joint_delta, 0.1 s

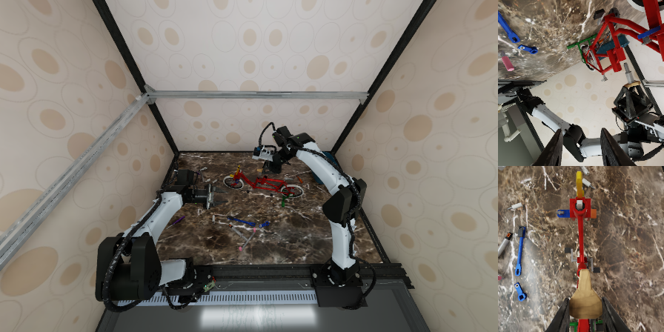R joints 27 124 127 -72 -24 -48, 407 -23 217, 11 52 -85, 98 -19 0, 31. L joints 0 78 50 -38 64 -86, 275 157 192, 19 -89 -40, 89 -2 46, 36. Camera -55 63 793, 65 -1 -76, -1 -100 1

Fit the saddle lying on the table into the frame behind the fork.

R500497497497500499469 L500500500500500500501
